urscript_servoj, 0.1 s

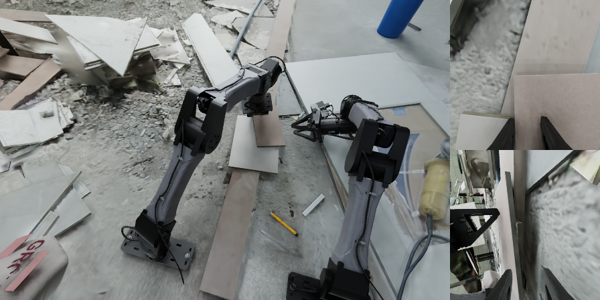R joints -2 148 122 -61 -64 -2, 505 -94 43, 6 91 -42, 5 -42 -90, 35. L joints -20 139 126 -56 -7 -39, 533 60 54, 38 1 -93, 31 -94 12, 29. Camera -128 -5 709, 57 16 -80, 27 -96 -1
servoj([-0.0305, 2.5898, 2.1376, -1.0669, -1.1256, -0.0382]) # right
rq_move(159) # right
servoj([-0.3453, 2.4260, 2.1997, -0.9710, -0.1303, -0.6722]) # left
rq_move(175) # left

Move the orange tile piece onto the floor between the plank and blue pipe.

rq_move(160) # right
servoj([-0.3666, 2.4673, 2.2605, -0.9950, -0.0592, -0.5789]) # left
rq_move(174) # left
